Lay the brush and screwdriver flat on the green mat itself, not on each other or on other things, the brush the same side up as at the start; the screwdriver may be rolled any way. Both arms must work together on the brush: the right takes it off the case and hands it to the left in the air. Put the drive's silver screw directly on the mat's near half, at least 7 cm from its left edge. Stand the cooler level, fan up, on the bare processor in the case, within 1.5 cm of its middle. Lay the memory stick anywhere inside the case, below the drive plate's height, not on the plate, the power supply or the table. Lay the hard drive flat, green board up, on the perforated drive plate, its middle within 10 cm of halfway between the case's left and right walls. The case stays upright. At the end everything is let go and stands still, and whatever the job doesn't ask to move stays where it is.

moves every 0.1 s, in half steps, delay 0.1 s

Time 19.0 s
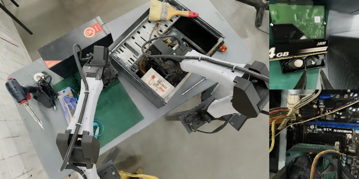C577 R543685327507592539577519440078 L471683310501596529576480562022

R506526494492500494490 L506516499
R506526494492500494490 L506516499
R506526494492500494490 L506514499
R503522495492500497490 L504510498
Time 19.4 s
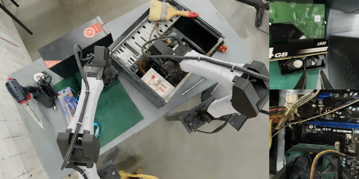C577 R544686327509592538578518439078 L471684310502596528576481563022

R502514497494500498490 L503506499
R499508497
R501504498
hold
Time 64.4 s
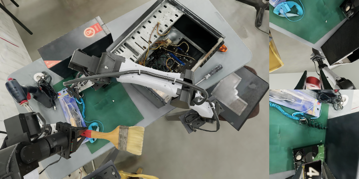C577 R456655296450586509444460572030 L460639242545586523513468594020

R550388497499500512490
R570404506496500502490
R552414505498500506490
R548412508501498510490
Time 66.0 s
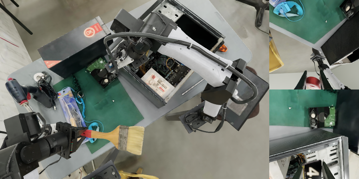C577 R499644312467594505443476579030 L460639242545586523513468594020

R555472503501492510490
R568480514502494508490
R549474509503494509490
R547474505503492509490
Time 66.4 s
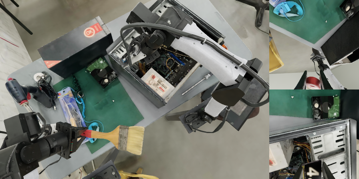C577 R510646316469595503444479580030 L460639242545586523513468594020

R553482504503490507490
R566488513501492506490
R546482507503492507490
R545486504503492507490
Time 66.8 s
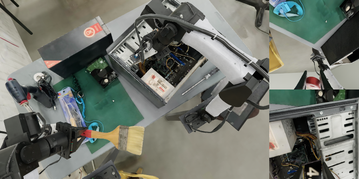C577 R520648321471596502444482581030 L460639242545586523513468594020

R551492503501492506490
R564498511502492504490
R544490505504492505490
R541494503504490505490
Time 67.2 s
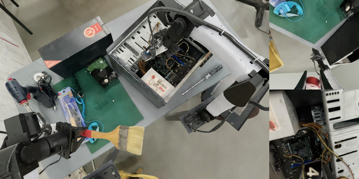C577 R531652324475597499444486581030 L460639242545586523513468594020

R545502504502492504490
R559510513501494503490
R539500509504492505490
R533506508504490508490
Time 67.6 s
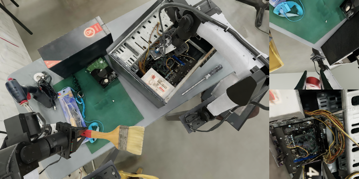C577 R542658327478598496444491582030 L460639242545586523513468594020

R535514509504490508490
R548524510502492504490
R532510507504492505490
R527518506506492506490
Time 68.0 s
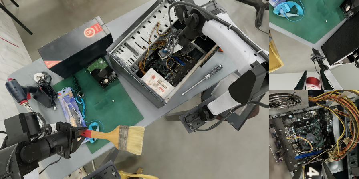C577 R550664329479598494444493582030 L460639242545586523513468594020

R528530509506492506490
R538544508502494504490
R521524504504492505490
R512534503504492505490
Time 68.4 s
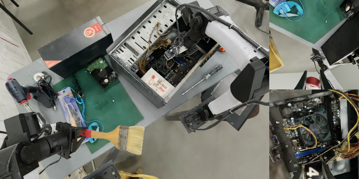C577 R557672331479598494444493582030 L460639242545586523513468594020

R511548505502492504490
R512548501499494504490
R506548499498494503490
R497546501499494504490
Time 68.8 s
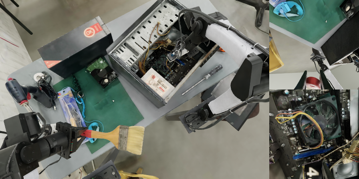C577 R560681332479598494443493582030 L460639242545586523513468594020

R494542498499494504490
R493526496499496504490
R491518496501496506490
R488516499501496506490
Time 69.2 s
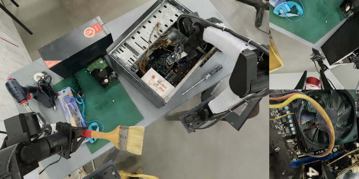C577 R561687332479598494442493581030 L460639242545586523513468594020

R489518498501496506490
R489518498
R488514497
R487514498
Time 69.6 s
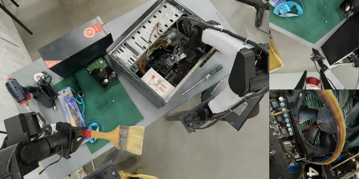C577 R561691332479598494442493581030 L460639242545586523513468594020

R487512498
R488512497
R488506497
R488504497
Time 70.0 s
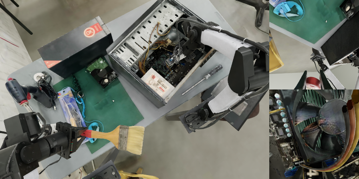C577 R561692332479598494442493581030 L460639242545586523513468594020

R488504497
R488504497
R488504497
R488504497
R488504497
R488504497
R488504497499496504516
R488506497499496504516
R488504497499496504514
R495508489
R495508489
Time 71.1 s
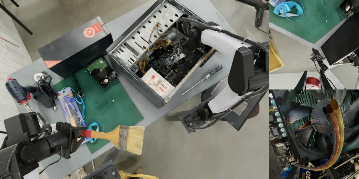C577 R560692334477597496442490581045 L460639242545586523513468594020

R495508489
R495508489
R495508489
R494482491
R492458494
R488430504
R478406526509498504500
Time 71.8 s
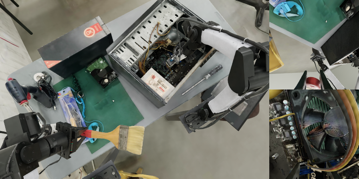C577 R561690330479597489442497581045 L460639242545586523513468594020

R466384526514498504492
R457368517516498505492
R439356505517498507500
R422352494519498508500
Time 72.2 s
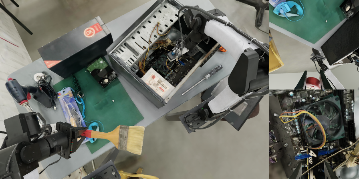C577 R558674332480597488441498581038 L460639242545586523513468594020

R406362479519498508500
R399372467519500508500
R404392460517502507500
R413408461514504507500
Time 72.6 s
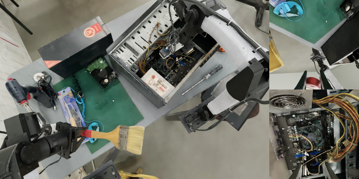C577 R544658327479597491438494578038 L460639242545586523513468594020

R422418463513506506500
R446436474512506508500
R442444471510506507500
R437446465508504506500
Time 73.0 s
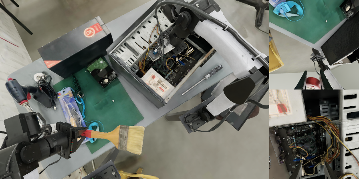C577 R535651323479598494439491578038 L460639242545586523513468594020

R418440458510502507500
R439458469507502504500
R439468469505504503500
R434468466505504503500
